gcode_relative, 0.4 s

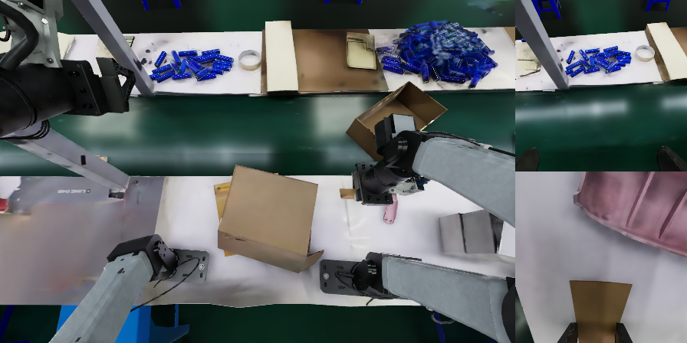R 205 -242 13, 0 0 -100, -100 -4 0, 30. L 279 275 311, 83 0 -56, -1 -100 -2, 92. Camera 31 5 557, 37 4 -93, 7 -100 -2

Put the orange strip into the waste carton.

T1 G91 G1 X11.4 Y-0.9 Z36.9 A-0.3 B-0.5 C6.5 S27.8
